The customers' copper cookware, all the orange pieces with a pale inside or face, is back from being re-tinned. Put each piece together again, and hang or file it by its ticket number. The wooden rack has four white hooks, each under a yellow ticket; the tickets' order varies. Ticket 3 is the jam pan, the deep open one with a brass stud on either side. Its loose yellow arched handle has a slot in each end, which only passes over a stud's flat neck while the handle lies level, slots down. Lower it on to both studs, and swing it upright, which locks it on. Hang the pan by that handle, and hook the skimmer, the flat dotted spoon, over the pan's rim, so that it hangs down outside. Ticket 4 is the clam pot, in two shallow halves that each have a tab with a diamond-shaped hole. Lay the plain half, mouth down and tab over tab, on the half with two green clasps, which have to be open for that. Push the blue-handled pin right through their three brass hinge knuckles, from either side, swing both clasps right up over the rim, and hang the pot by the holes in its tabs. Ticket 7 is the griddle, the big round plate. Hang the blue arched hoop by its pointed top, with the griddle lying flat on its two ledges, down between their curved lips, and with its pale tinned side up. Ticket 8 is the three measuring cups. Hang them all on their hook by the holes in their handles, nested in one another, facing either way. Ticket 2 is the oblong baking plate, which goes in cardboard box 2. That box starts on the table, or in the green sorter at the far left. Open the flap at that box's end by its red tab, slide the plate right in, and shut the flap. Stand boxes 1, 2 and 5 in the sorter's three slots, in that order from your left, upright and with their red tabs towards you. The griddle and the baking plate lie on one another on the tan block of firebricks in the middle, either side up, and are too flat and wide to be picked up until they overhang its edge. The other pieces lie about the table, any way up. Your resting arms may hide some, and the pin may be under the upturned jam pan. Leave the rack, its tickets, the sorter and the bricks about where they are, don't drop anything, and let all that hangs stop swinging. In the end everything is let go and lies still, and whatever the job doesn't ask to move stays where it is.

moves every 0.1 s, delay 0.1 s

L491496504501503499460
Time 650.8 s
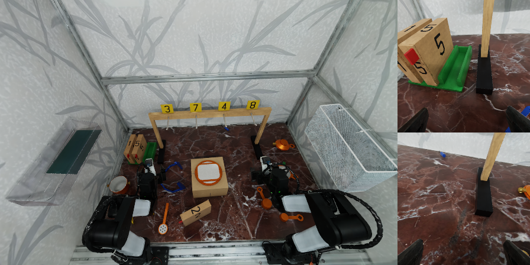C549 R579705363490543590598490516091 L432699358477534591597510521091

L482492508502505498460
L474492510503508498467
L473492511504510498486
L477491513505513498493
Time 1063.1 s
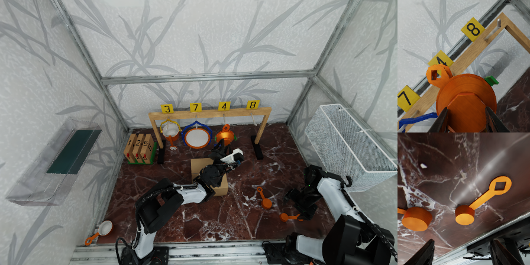C549 R599702304480597484564500423065 L527654367531476592570572495042

L505511507498502502490
L506514505498502503490
L506517503497502503490
L507518503497502503490
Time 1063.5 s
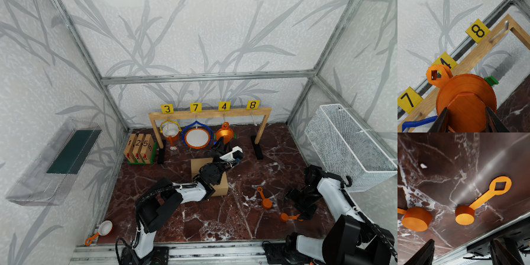C549 R599702304480597484564500423065 L527652368531475592571571496042

L506518503497502503490
L506518503497502503490
L506518503497502503490
L505516503497501503490
L503512503498500503490
L501506502
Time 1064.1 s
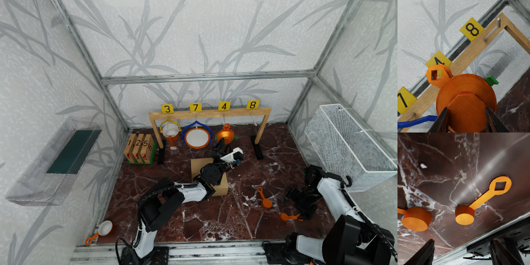C549 R599702304480597484564500423065 L529656369533477592569572493042

hold
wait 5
L500501503
L500502506
L501503506
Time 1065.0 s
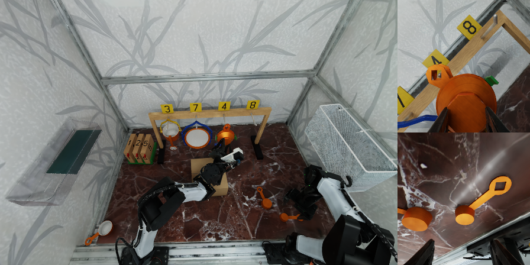C549 R599702304480597484564500423065 L529656370533477592569572493042

L501505507
L502505506
L502504505
L501502503
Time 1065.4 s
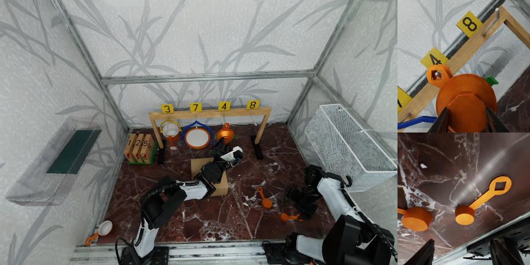C549 R599702304480597484564500423065 L529657372532478592569573494042

hold
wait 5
L501503502
L501504504
L501505507
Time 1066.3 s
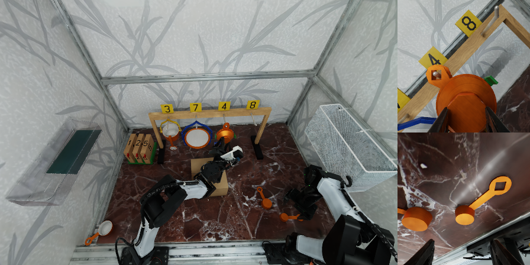C549 R599702304480597484564500423065 L529658373533478592568573493042

L500504509
L499502511
L499502511
L500502508
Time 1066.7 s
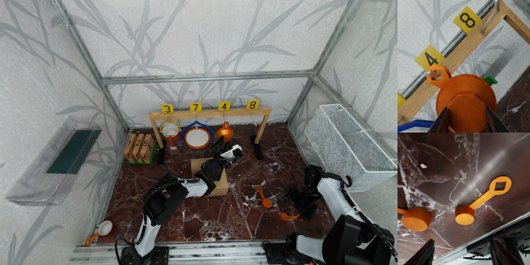C549 R599702304480597484564500423065 L529659376532478592568573494042

L500501507
L500501507
L500501508
L500501507
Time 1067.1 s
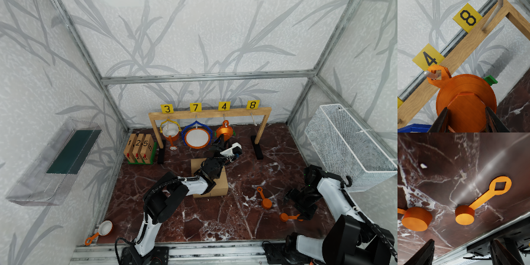C549 R599702304480597484564500423065 L529659378533477592568573494042

L500503507
L500504507
L500504505
L500504503
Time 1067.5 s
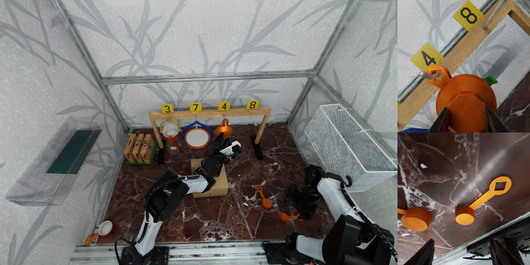C549 R599702304480597484564500423065 L529659381532477592568573494042

L500503501
L501503500
L501502500
L501502500
L500502500
L500502500
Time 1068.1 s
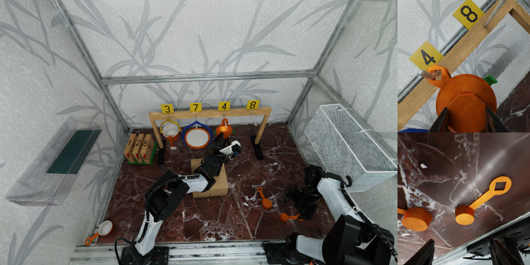C549 R599702304480597484564500423065 L529659381532477592568573494042

L500502500
L500502500
L500502500
L500502500
L500502500
L500502500
R494496505502500502460 L501502495
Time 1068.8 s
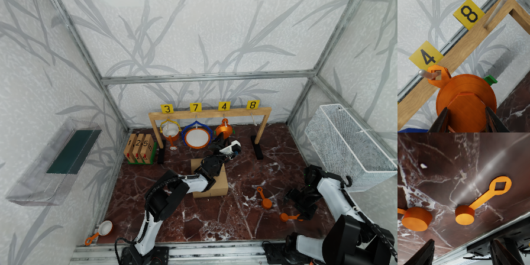C549 R599702304480597484564500423065 L529659381532477592569572494042

R489491511505500505460 L502502489
R486487517508501507460 L502502485
R483485519509501509474 L500502482
R480484519509501510485 L499500484
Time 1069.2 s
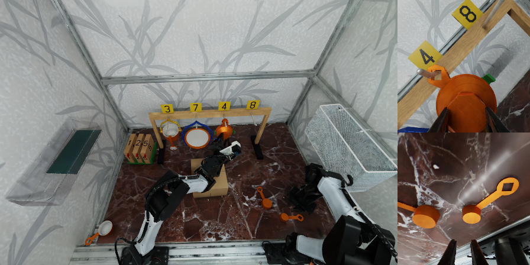C549 R597700308476597490563507423000 L529660380533477592569572493042

R478482519510502511500 L499500488
R477481521511502512500 L497503492
R476479523512502513500 L497507493499498502490
R475477527514502514500 L497507493499498502490
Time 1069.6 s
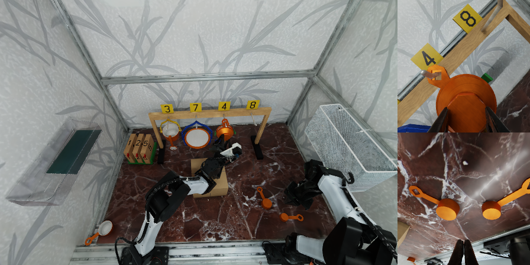C549 R592696313466594498561520423000 L529660378533476591570571494042

R474475530516502515500 L497506494498498502490
R473473535518503516500 L497507498498498503490
R472470538520503517500 L496507502498498503490
R477474532517502514500 L496506502498498503490
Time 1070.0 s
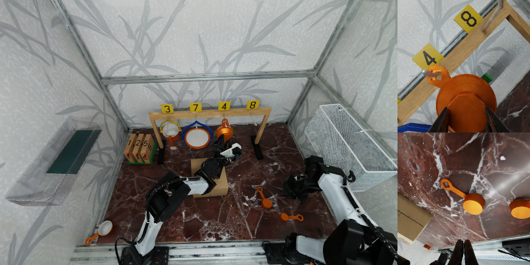C549 R585690321454588511555538425000 L529660378533475591570571494042

R477472533517502514500 L497506504498498503490
R475470535518502515500 L498506506498499503490
R478473531517502513500 L498506507498499503490
R477470533518502514500 L498506506498499503490
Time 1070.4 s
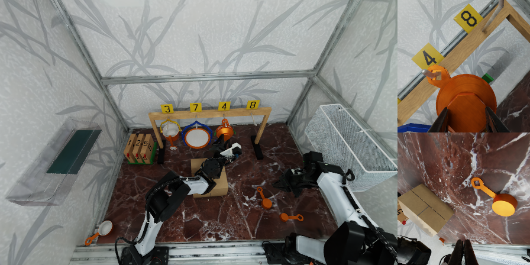C549 R579685329444580523547553429000 L529659379533476591570571494042

R476467535519502516500 L499507504498499502490
R478470531517501514500 L500508502
R478468534519501515500 L500507502
R476466536520502516500 L500507502
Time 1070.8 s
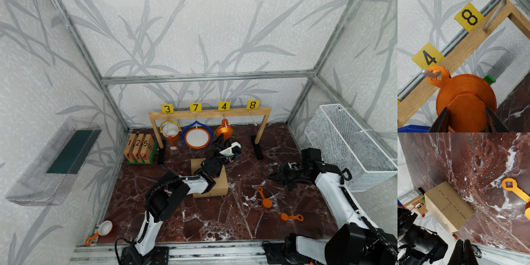C549 R574679337436569533538566435000 L529660379533476591570572494042

R479470530518501514500 L499506502
R478470531519501515500 L499505502
R478469533520501516500 L499505501
R480473528518500514500 L499504501
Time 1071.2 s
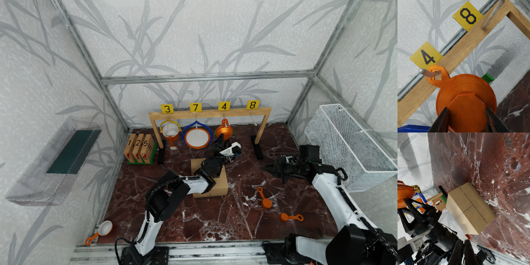C549 R569673346429556544527578444000 L529660379533477592569572494042

R479470532519500515500 L499504501
R479468537521501516500 L499504501
R481473531519500513500 L499504501
R482476535519500514500 L499504501
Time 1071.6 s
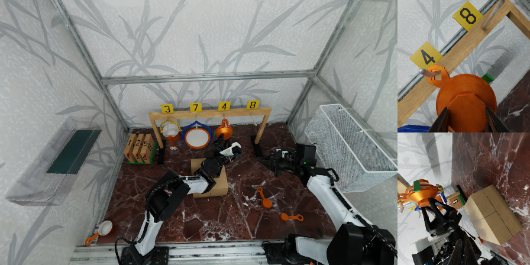C549 R563668355424540552514588454000 L529660379533477592569572494042

R483475540521501515500 L499504501
R485478533519500513500 L499504501
R484477532520500513500 L500504501
R485473530522500513500 L500504500
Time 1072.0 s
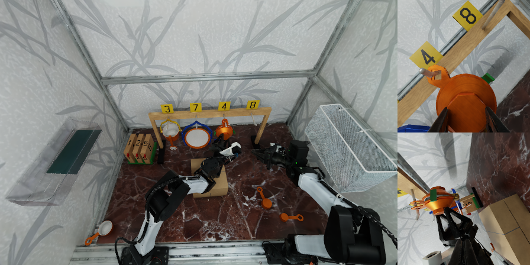C549 R560667365422525558502593462000 L529660380533477592569572494042

R485474529522500512500 L500504500
R487480525520500511500 L501503500
R490481520519501509500 L501503500
R491481516517501508500 L501503500
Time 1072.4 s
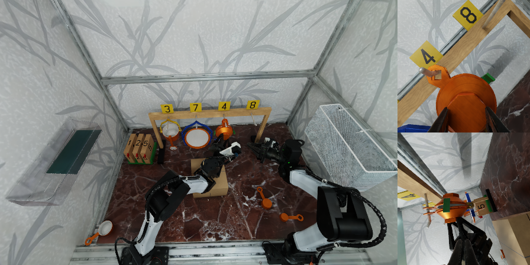C549 R556666374420510559492596473000 L529660380533477592569572494042

R492482512516501506500 L501503500
R493482509514501505500 L501503500
R494483508514501504500 L501503500
R494483509513501504500 L501503500
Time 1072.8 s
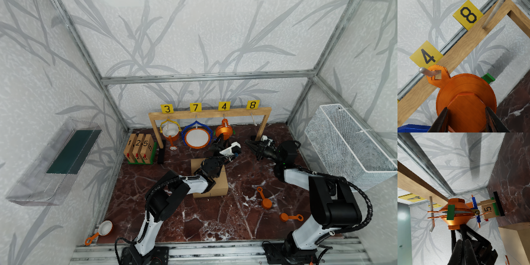C549 R554666378420502561486597479000 L529660380532477592569572494042

R494484509513501504500 L501503500
R494484509512501504500 L501503500
R495483505511501503500 L501503500
R496483503510501502500 L501503500
